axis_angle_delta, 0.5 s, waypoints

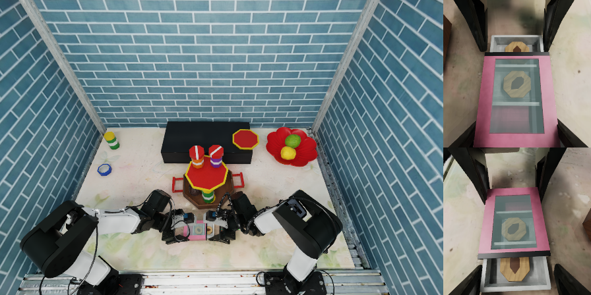R 189 -29 18, 2 79 -62, 100 -3 0, 74. L 185 70 19, 2 -67 -74, -100 -3 0, 70. Camera -120 -52 890, 64 -2 -77, -1 -100 1

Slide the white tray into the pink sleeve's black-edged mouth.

right position: -0.4 -1.5 0.6; rotation: 0.86 -0.04 0.52 5.6; gripper: 7.6
left position: 0.0 -0.1 0.0; rotation: -0.28 -0.93 -0.24 0.2; gripper: 5.7
